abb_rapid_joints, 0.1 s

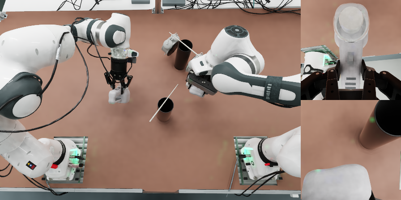R joints 39 -14 8 -141 18 125 -112, 268 -170 244, -17 15 -97, 53 85 4, 67. L joints -35 19 -1 -110 -17 87 -17, 289 211 199, -69 13 -71, -22 -97 3, 41. Camera -41 36 1041, 32 1 -95, -1 -100 -2
T_ROB_R: MoveAbsJ [39.4,-14.5,7.5,-141.2,17.5,125.0,-112.2], vmax, fine, tool0;
T_ROB_R: g_MoveTo 67.2;
T_ROB_L: MoveAbsJ [-34.7,18.6,-0.8,-110.2,-17.3,86.6,-17.5], vmax, fine, tool0;
T_ROB_L: g_MoveTo 41.3;

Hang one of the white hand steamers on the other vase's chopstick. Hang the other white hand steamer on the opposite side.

T_ROB_R: MoveAbsJ [37.3,-1.2,0.3,-127.6,28.3,116.1,-120.7], vmax, fine, tool0;
T_ROB_R: g_MoveTo 27.0;
T_ROB_L: MoveAbsJ [-33.4,16.6,0.0,-117.9,-30.6,88.6,-27.3], vmax, fine, tool0;
T_ROB_L: g_MoveTo 1.1;
